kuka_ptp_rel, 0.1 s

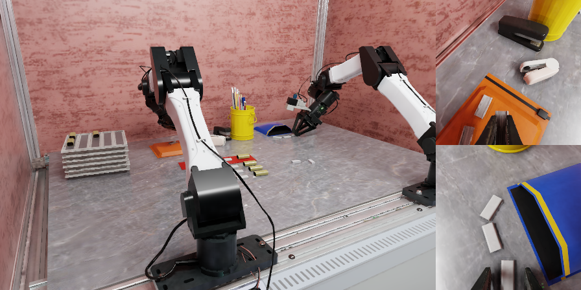R joints -12 148 125 -58 -40 -76, 535 -305 18, 25 59 -77, 92 -39 0, 36. L joints -6 147 128 -35 37 40, 594 126 68, 37 -66 -65, -87 -50 1, 13. Camera -370 485 360, 85 -42 -32, -44 -90 0

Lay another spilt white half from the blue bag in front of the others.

R: GRIP(36.2)
L: PTP_REL {A1 -0.06, A2 0.08, A3 0.08, A4 0.05, A5 -0.04, A6 -0.07}
L: GRIP(6.6)
